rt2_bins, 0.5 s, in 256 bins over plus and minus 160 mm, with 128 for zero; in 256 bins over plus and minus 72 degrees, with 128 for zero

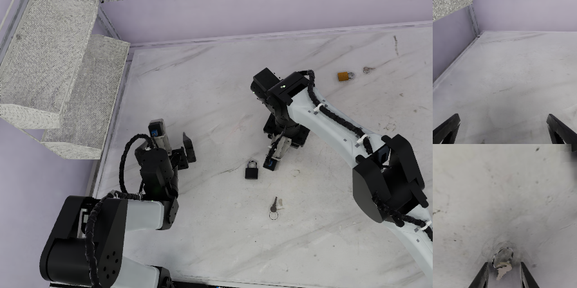R 398 31 14, 5 4 -100, 37 93 6, 33. L 374 343 71, 89 27 -36, 25 -96 -10, 95. Camera 1 2 848, 41 23 -88, 10 -97 -21

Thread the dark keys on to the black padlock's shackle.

0 128 128 128 127 128 128 187 128 128 128 128 128 128 0
